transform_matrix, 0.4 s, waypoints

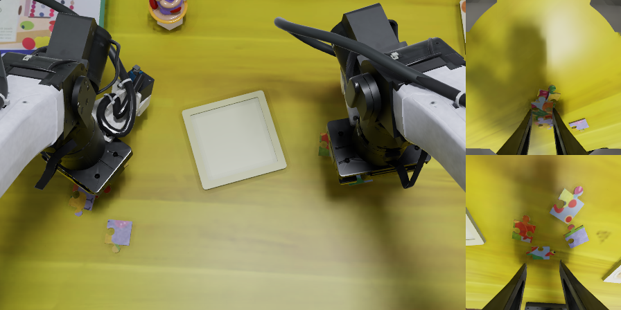R 249 -145 34, -1 -1 -100, 19 -98 1, 46. L 252 181 15, -2 -1 -100, -58 -81 2, 28. Camera 1 0 853, 31 1 -95, 0 -100 -2
right matrix: 0.982 0.186 -0.014 0.249 0.186 -0.983 -0.010 -0.145 -0.015 0.007 -1.000 0.034; gripper: 0.046
left matrix: 0.812 -0.583 -0.017 0.252 -0.584 -0.812 -0.010 0.181 -0.008 0.018 -1.000 0.015; gripper: 0.028

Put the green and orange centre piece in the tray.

right matrix: 0.983 0.185 -0.015 0.249 0.185 -0.983 -0.011 -0.145 -0.017 0.008 -1.000 0.034
left matrix: 0.987 -0.157 0.021 0.276 -0.157 -0.988 -0.002 0.098 0.021 -0.002 -1.000 0.049; gripper: 0.024
